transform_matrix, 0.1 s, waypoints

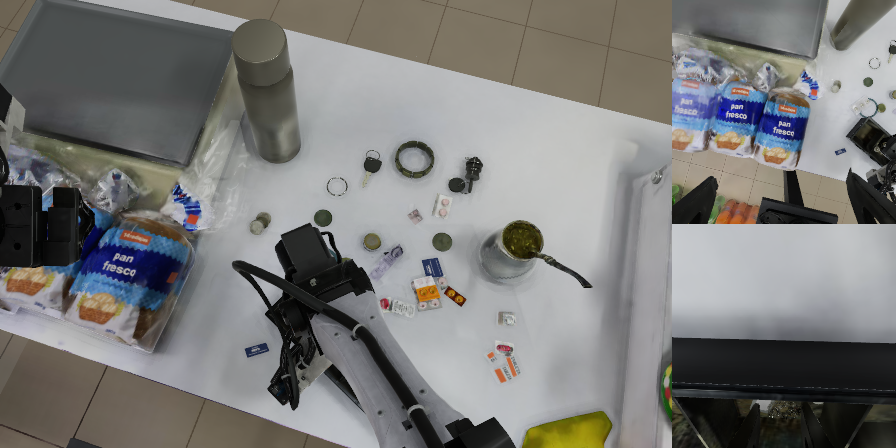R 285 24 17, 6 -7 -100, 44 90 -4, 27. L 254 323 309, 42 9 -90, 25 -97 2, 92. Camera 153 -4 782, 35 11 -93, 30 -96 0
right matrix: -0.897 0.437 0.063 0.285 0.433 0.898 -0.074 0.024 -0.089 -0.039 -0.995 0.017; gripper: 0.027
left matrix: 0.873 0.250 0.419 0.254 0.233 -0.968 0.093 0.323 0.429 0.017 -0.903 0.309; gripper: 0.092

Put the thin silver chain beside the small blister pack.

right matrix: -0.897 0.439 0.055 0.285 0.434 0.898 -0.077 0.023 -0.083 -0.045 -0.996 0.008
left matrix: 0.873 0.252 0.419 0.254 0.234 -0.968 0.094 0.323 0.429 0.016 -0.903 0.309
